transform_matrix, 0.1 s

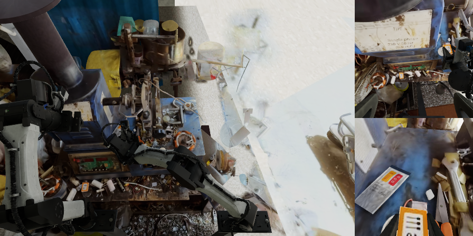R 375 198 29, 82 15 -55, 18 -98 1, 32. L 268 353 303, 47 -1 -88, 0 -100 1, 94. Camera -142 -29 933, 57 -1 -82, 0 -100 2
right matrix: 0.535 0.182 0.825 0.375 0.108 -0.983 0.147 0.198 0.838 0.011 -0.546 0.029; gripper: 0.032
left matrix: 0.883 0.001 0.469 0.268 0.004 -1.000 -0.005 0.353 0.469 0.007 -0.883 0.303; gripper: 0.094

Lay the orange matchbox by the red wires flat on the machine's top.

right matrix: 0.517 0.197 0.833 0.392 0.113 -0.980 0.162 0.202 0.849 0.010 -0.529 0.039; gripper: 0.027
left matrix: 0.883 0.001 0.470 0.268 0.004 -1.000 -0.006 0.353 0.470 0.007 -0.883 0.303
